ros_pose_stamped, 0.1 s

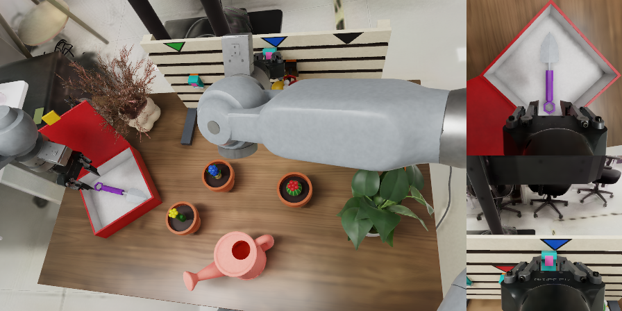R 619 -58 286, 80 -3 -60, -4 -100 -1, 26. L 398 444 81, 0 2 -100, -99 17 0, 38. Camera 162 -186 857, 36 28 -89, 11 -96 -26
right_pose: {position: {x: 0.6194, y: -0.0581, z: 0.2859}, orientation: {x: 0.894, y: -0.020, z: 0.448, w: 0.005}}
right_gripper: {position: 0.0257}
left_pose: {position: {x: 0.3985, y: 0.4444, z: 0.0811}, orientation: {x: -0.646, y: 0.764, z: 0.007, w: 0.004}}
left_gripper: {position: 0.0375}

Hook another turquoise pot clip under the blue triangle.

right_pose: {position: {x: 0.6189, y: -0.0591, z: 0.2815}, orientation: {x: 0.865, y: -0.019, z: 0.502, w: 0.008}}
right_gripper: {position: 0.0000}
left_pose: {position: {x: 0.3986, y: 0.4443, z: 0.0814}, orientation: {x: -0.646, y: 0.763, z: 0.008, w: 0.004}}
left_gripper: {position: 0.0377}
